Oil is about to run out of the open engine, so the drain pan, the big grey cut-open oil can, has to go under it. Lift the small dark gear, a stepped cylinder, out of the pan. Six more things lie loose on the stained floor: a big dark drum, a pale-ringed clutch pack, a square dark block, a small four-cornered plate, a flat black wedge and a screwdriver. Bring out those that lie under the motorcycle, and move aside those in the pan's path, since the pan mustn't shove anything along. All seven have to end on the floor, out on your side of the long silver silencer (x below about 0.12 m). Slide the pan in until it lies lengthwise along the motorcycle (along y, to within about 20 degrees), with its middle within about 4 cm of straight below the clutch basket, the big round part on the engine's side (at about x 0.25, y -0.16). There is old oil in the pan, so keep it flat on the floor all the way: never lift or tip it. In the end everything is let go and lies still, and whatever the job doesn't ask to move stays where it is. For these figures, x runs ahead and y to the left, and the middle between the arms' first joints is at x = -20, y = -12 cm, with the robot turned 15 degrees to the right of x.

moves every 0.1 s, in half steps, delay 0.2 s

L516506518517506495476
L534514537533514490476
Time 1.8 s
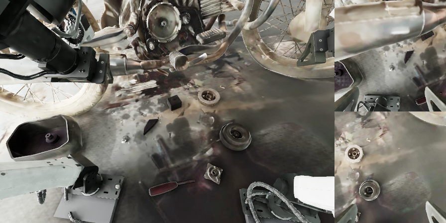C553 R596560330505588547599501489094 L452562327503588547600502490094

L553540539550526486487
L566550539562536483500
L571566533566542481500
L576570537566542478500
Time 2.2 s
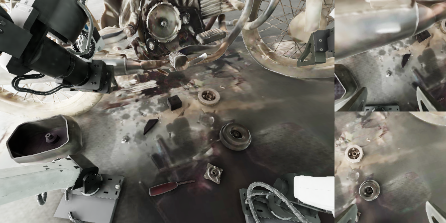C553 R596560330505588547599501489094 L458574328512583555598499479070

L577580535556542478500
L578584533546540480500
L576590537519536489500
L575596541496532499500
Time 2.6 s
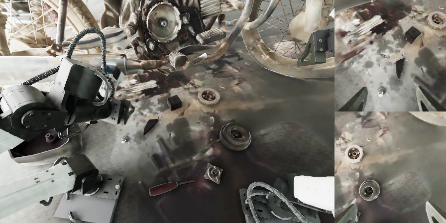C553 R596560330505588547599501489094 L465597329528570565592500460070

L564592548477524510500
L551598548464516520500
L539568544469512517500
L535528546480508510500
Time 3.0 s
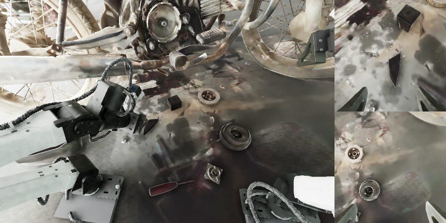C553 R596560330505588547599501489094 L471620332526584548587501451070

L534484544500506497500
L527476534507504495500
L518478519507504495500
L515480517507504495500
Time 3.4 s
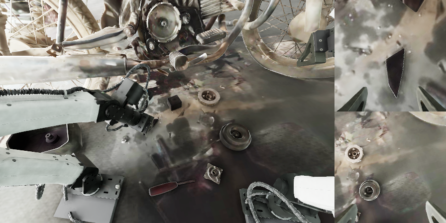C553 R596560330505588547599501489094 L474626335521590538587501450070

L515480517507504495500
L515480517507504495500
L513482516505504497500
L509486512
L503494505
